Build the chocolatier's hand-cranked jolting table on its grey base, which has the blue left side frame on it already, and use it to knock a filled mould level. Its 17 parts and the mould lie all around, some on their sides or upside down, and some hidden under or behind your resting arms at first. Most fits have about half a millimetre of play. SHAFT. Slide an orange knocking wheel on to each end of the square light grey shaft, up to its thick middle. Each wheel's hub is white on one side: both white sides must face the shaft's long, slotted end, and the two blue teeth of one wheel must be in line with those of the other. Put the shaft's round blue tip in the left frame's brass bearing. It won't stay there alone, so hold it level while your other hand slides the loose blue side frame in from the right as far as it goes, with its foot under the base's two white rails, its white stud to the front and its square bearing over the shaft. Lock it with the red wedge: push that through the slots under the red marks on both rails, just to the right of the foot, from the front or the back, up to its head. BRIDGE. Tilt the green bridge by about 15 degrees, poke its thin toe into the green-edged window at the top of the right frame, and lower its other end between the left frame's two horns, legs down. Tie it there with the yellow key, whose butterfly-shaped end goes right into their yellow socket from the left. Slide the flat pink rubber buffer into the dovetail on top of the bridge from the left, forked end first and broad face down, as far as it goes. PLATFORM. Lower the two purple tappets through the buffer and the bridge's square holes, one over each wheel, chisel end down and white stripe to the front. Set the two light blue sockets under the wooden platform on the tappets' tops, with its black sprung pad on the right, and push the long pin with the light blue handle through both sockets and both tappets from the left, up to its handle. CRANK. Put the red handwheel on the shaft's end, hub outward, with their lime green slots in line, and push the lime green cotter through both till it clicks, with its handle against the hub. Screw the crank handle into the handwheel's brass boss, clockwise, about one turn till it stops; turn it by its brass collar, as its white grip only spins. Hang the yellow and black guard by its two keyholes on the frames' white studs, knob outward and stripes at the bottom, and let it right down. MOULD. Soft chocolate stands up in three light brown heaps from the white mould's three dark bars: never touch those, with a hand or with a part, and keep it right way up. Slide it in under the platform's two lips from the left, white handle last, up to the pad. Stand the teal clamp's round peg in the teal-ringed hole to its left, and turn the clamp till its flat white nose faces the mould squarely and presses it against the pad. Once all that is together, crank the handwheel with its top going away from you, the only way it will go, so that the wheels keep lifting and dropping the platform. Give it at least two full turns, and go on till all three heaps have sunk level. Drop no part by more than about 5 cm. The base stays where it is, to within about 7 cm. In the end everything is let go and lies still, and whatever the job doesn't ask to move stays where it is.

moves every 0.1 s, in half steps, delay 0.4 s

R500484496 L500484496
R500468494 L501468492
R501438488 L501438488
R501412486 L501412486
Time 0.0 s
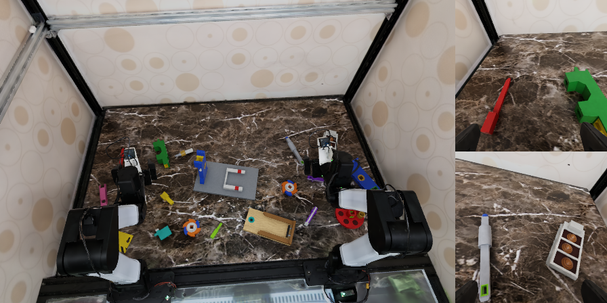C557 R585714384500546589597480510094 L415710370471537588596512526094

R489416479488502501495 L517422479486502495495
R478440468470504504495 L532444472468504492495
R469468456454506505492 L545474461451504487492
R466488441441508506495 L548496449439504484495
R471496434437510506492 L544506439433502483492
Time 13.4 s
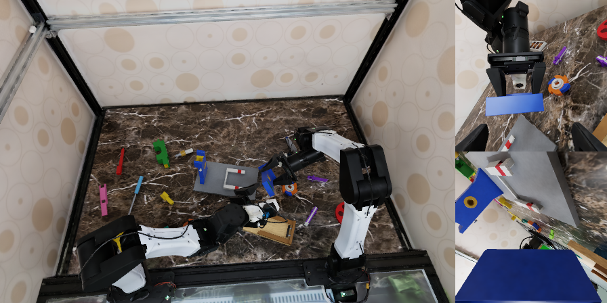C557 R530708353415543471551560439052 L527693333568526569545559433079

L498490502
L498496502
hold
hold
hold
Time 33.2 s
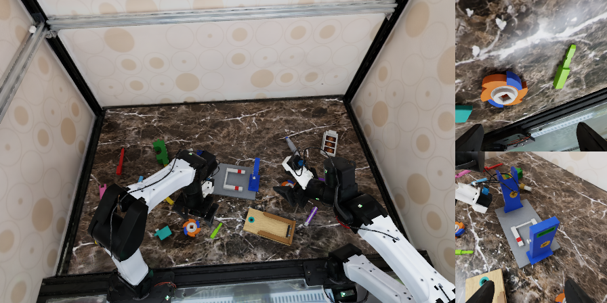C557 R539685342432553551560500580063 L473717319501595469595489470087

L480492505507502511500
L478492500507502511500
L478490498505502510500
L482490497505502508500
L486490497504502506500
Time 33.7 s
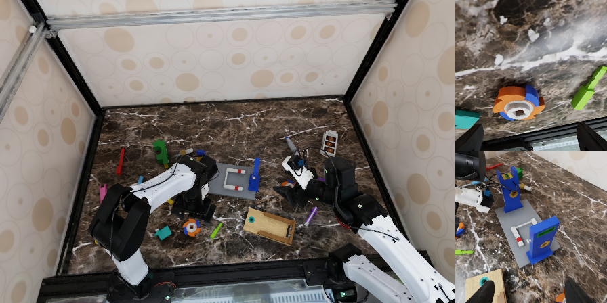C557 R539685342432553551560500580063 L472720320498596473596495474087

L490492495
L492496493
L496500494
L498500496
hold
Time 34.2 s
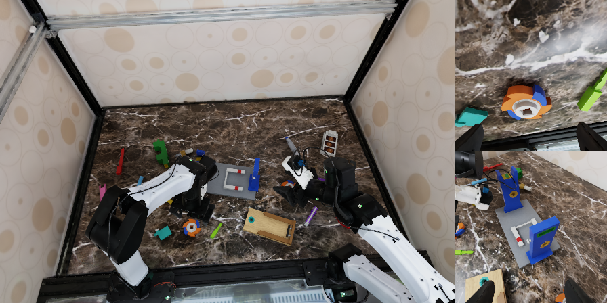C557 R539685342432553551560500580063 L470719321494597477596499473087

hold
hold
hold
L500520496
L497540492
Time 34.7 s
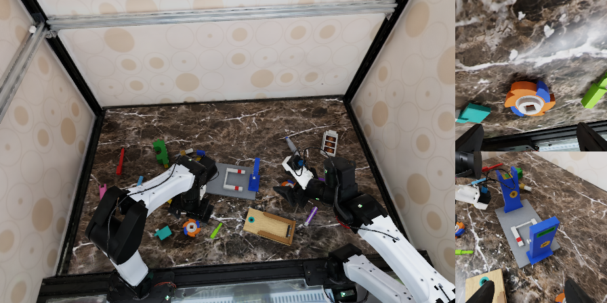C557 R539685342432553551560500580063 L469719320493597476596500473087

L499550492
L506550500504502496500
L511542509506502494500
L513538511506500494500
L511532511504500494500
L511526509
L509520509
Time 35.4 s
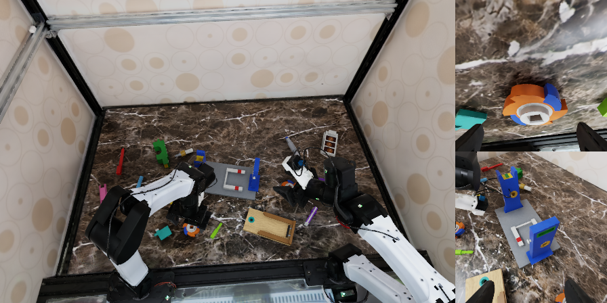C557 R539685342432553551560500580063 L467725316491596474596501472087

L509518509
L507516509
L506514506
L506514506
L506514506
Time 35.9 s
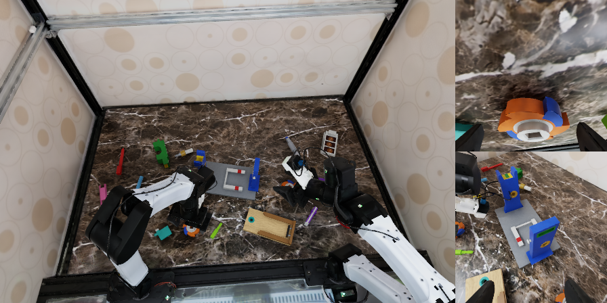C557 R539685342432553551560500580063 L468728317493597476596500472087

L506512504500500500460
L504506504500500500460
L504502502500500500460
L502500502500500500460
L502500502500500500460
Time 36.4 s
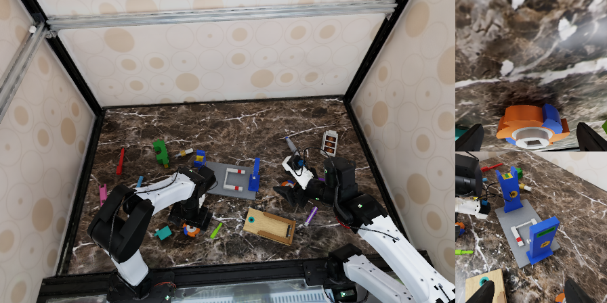C557 R539685342432553551560500580063 L468730317493597476596500472070

L502500502500500500460
L502492502
L502484502
L502468502
L502454500
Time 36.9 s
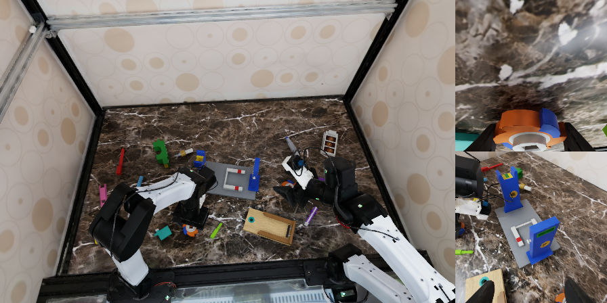C557 R539685342432553551560500580063 L468730318493597476596500472061

L498442498
L496434494
L495444492
L495456492
L493470491
L495476492
L496476496
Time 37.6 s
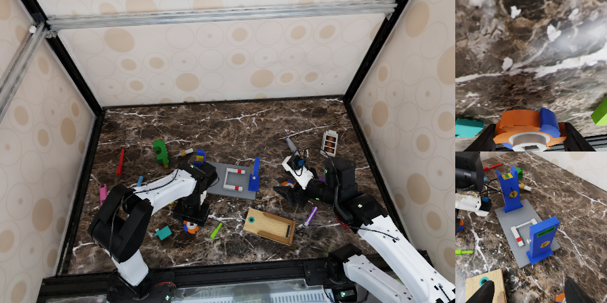C557 R539685342432553551560500580063 L469724319493597476596500472061

L498476498
L498480500
L498486500
L498494498
hold
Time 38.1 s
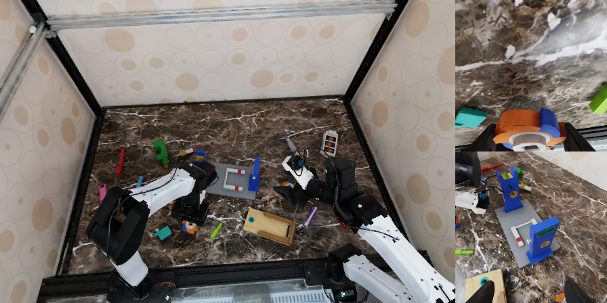C557 R539685342432553551560500580063 L468722318492597475596501472061

hold
hold
hold
L516506507503504486490
L527510512504508474490
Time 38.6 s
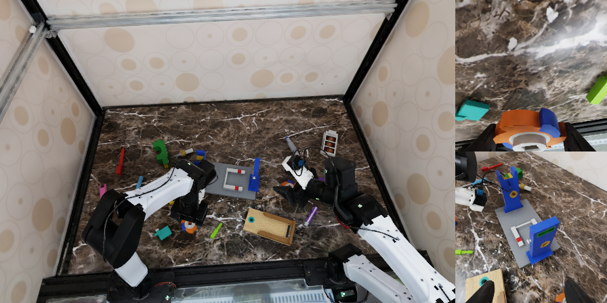C557 R539685342432553551560500580063 L468720317492597476596500472061

L549512521509518457490
L562516526512524443490
L574512533519532431490
L583506540525538424490
L589492546534546416490
L595480553542550411490
L590468556552554409490
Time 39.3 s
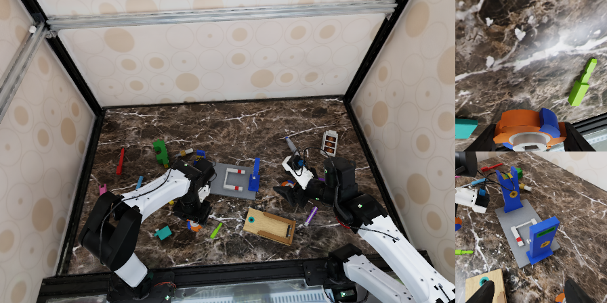C557 R539685342432553551560500580063 L476721320515597480590479462061

L588460556561556408490
L574464559571556409490
L562468562579554409490
L538482561582548416490
L522488558588544420490
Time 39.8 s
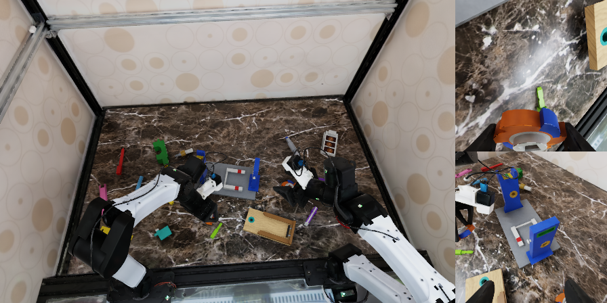C557 R539685342432553551560500580063 L488719327554584491560454434061

L505492542589540428490
L494492528591538434490
L489480511592534440490
L486470501594532444490
L490476495579528455490
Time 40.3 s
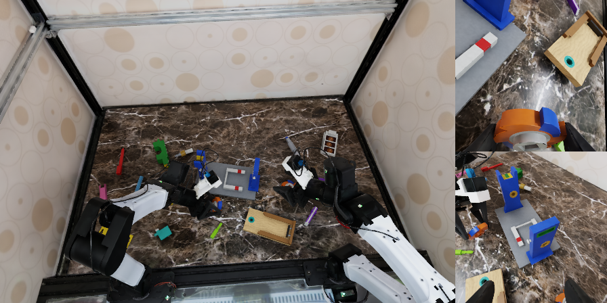C557 R539685342432553551560500580063 L489721334581558503529464411061

L496484496565522466490
L502492498548518475490
L502498496535514482490
L502494498525510488490
L502492494519508489490
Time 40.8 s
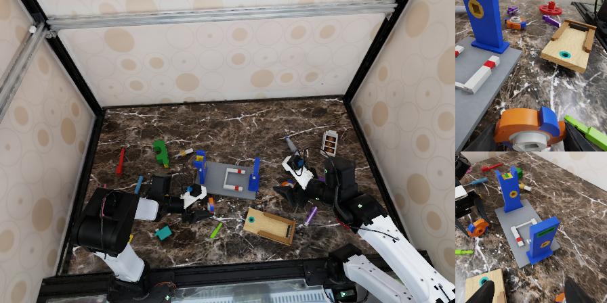C557 R539685342432553551560500580063 L485723335593534511513496401061

L501492492515508491490
L501494490513508491490
L499496488509506491490
L499496488509506493490
L499498492507506492490
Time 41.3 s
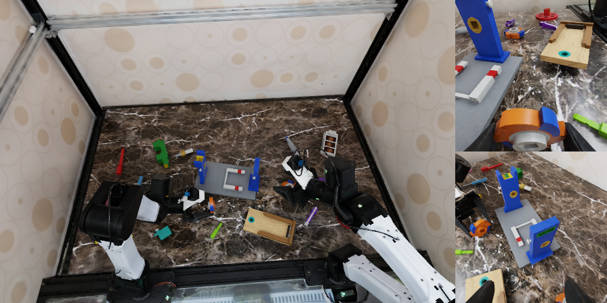C557 R539685342432553551560500580063 L486723336595529511510506401061

L500494498506504494490
L500496500506502496490
L502496500
hold
hold
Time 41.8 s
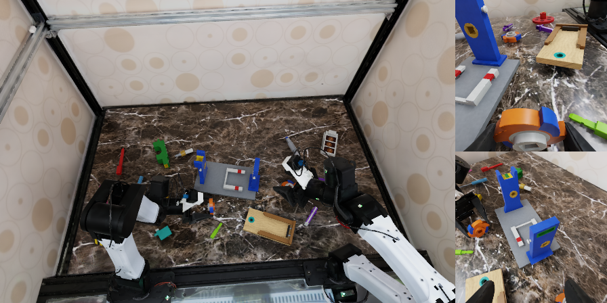C557 R539685342432553551560500580063 L486723334596525509508508401061

hold
hold
hold
L500508500
L500512500
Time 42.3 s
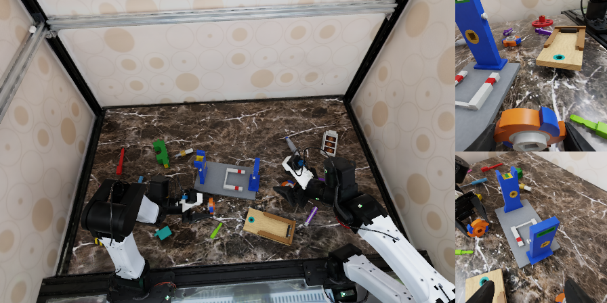C557 R539685342432553551560500580063 L486722335597524510507511401061

L498516500
L498516500498500502490
L498512502
L500510504
L500510504
L500508506
L500504506
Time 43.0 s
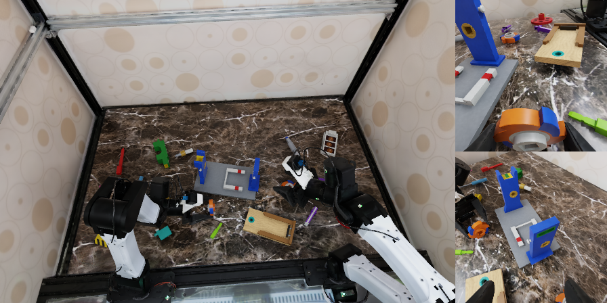C557 R539685342432553551560500580063 L486724334596525509507509401061

L498504506
L498504506
L498504506
L498502506
L498504506
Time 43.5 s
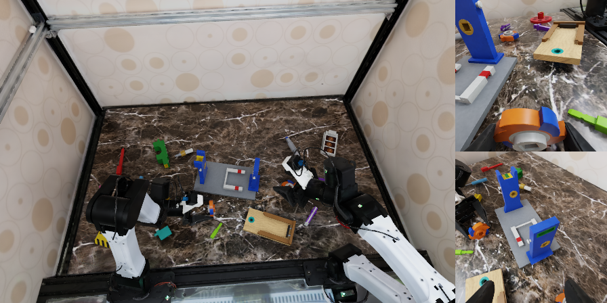C557 R539685342432553551560500580063 L486725334597525509507509401061

L498504506
L500504506
L500504504
hold
hold
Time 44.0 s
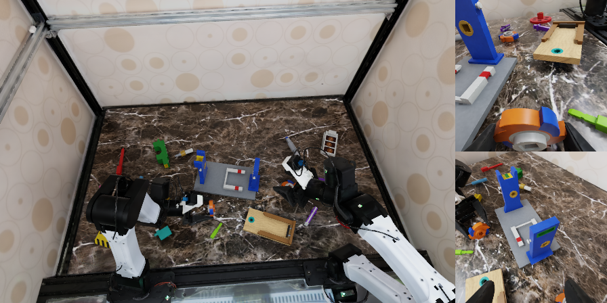C557 R539685342432553551560500580063 L486725334597524509506510401061

hold
L500502502498498502515
L500502502498498502515
L492500499498498502514
L484496497
L476490496
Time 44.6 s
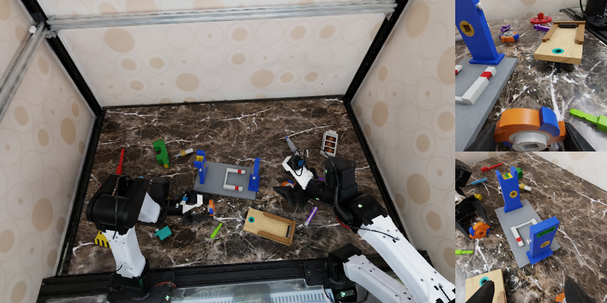C557 R539685342432553551560500580063 L486725334597524509506510401061

L474484496
L478476492504504496500
L483474487504506494500
L487472483503508492500
L489472485503508490500
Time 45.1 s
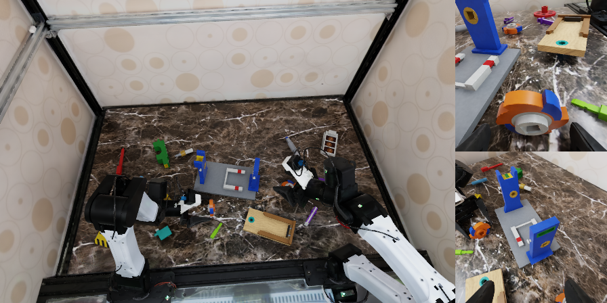C557 R539685342432553551560500580063 L482728335595528512510507401075

L489470487505508490500
L491470487505508490500
L497470488505508490500
L501470488505506488500
L505472488505506488500
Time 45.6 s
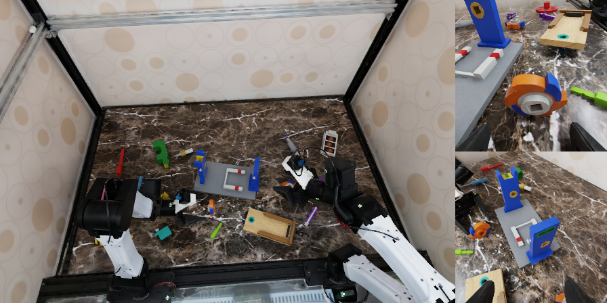C557 R539685342432553551560500580063 L478727335595530512511507401075

L505472490505506488500
L505472490505506488500
L505472492505504488500
L504476494505504490500
L502484494502502494500
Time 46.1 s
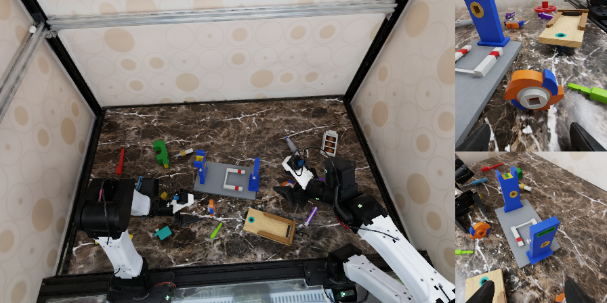C557 R539685342432553551560500580063 L476727335595530511509507401075

L502494494
L500500496
hold
hold
hold
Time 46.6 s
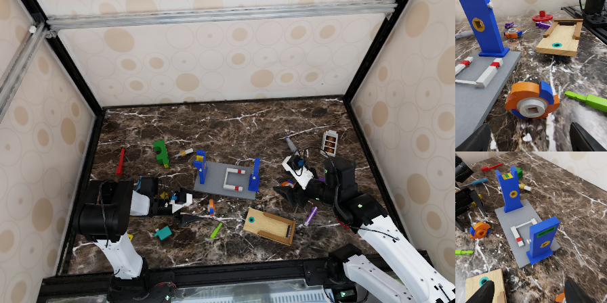C557 R539685342432553551560500580063 L477723334596525510508510401075

R512512525494510496500
R525524548489518491500
R548544586481532483500
R570554613477544478500
R586560620478548476487
R596564617478548474487
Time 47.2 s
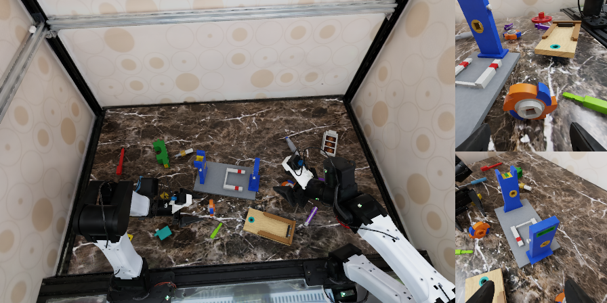C557 R540687343434555551562501579063 L477723334596525510508509401075

R603564607480546477483
R609570602480544477489
R614580586477542478494
R617586576477540478500
R582570560487528485500
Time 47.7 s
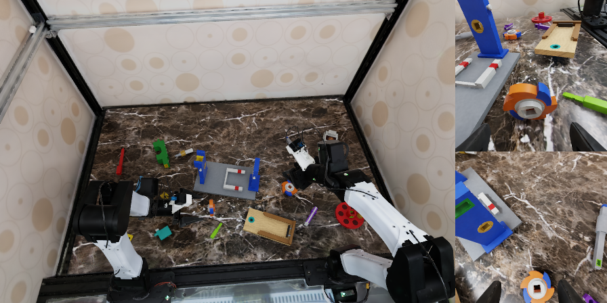C557 R556704363460576551582504557046 L477723334596525510508509401075

R547554547495518490500
R518522533502508494500
R508502527506504496500
R507492521506504498500
R505490518
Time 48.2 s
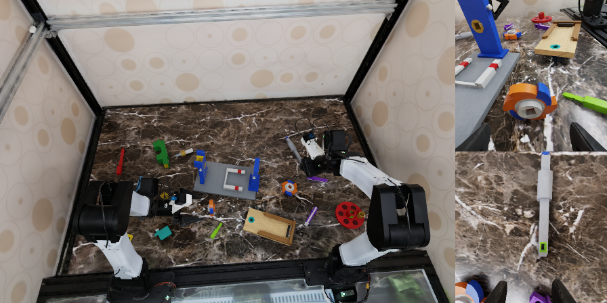C557 R574722375481588544593502537040 L477723334596525510508509401075

R505492514
R503492512
R503496508
R502502504
hold
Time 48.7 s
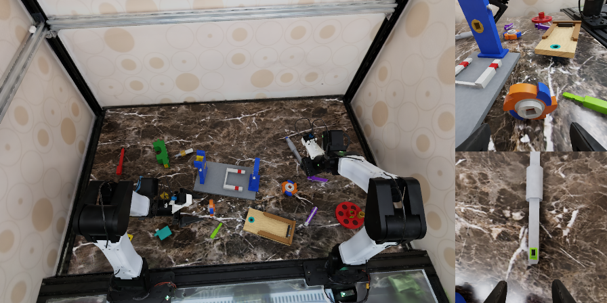C557 R575723377483587546593500536040 L477723334596525510508509401075

hold
hold
hold
hold
R497518510
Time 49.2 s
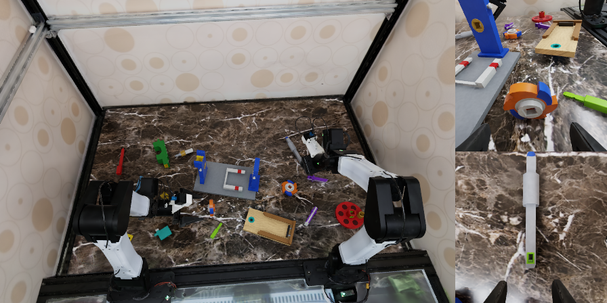C557 R575723378483587546594499535040 L477723334596525510508509401075

R492536522
R492546526
R490542525
R488524523
R490514521506498500500
R493508518
R493508512
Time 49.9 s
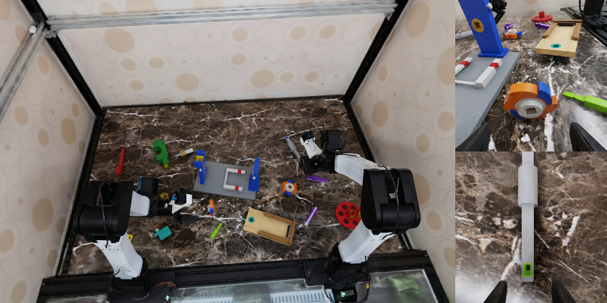C557 R575730381484588544594500534040 L477724334596525510508509401075

R494506506
R494502502
R494502500
R494502500
R494502498
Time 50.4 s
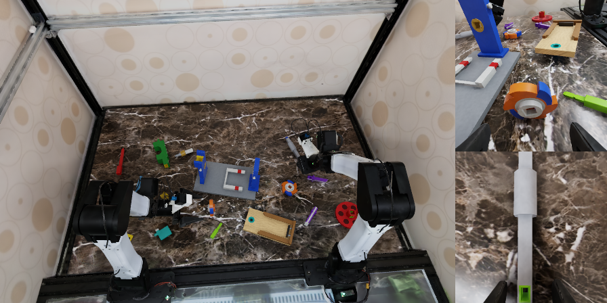C557 R574732384484587546594499534040 L477724334596525510508509401075

R496502498
R498504498500500500460
R498502498500500500460
R498502498498500500483
R500504496498500500489
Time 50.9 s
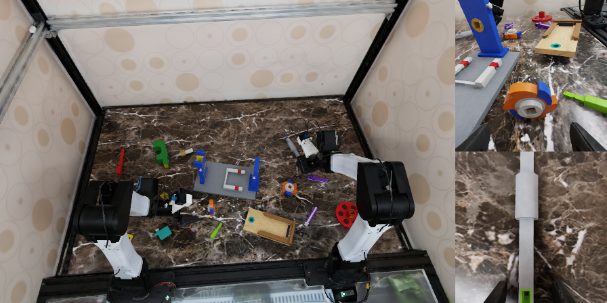C557 R574732384483587547594499535040 L477724334596525510508509401075

R500502496498500500489
R500502496498500500489
R500494496
R500486496
R500470496
R500456496
R500442498
R500430500
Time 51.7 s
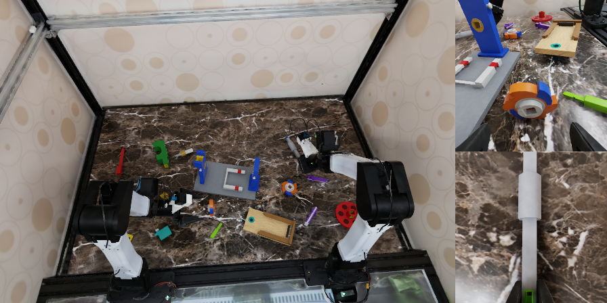C557 R573732384483587547594499535012 L477724334596525510508509401075

R500440500
R500458498
R500474494
R500480496
R500478500
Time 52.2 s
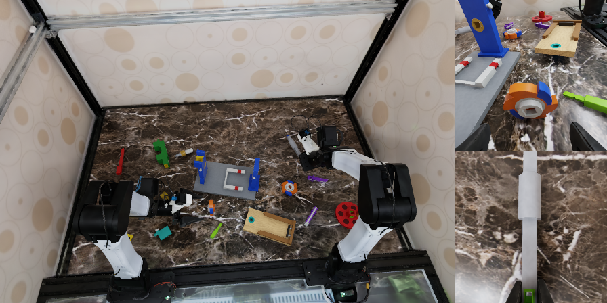C557 R573726384484587546594500535012 L477724334596525510508509401075

R500476502
R500476504
R500482506
R500490504
hold
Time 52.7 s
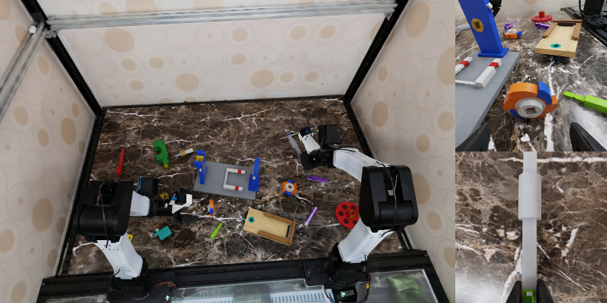C557 R573725383484588545594500535012 L477724334596525510508509401075

hold
hold
R476484500498484502490 L499492508494498506500
R450468499496470506490 L499484518489494511500
R410436490493444512490 L496462532480484525500
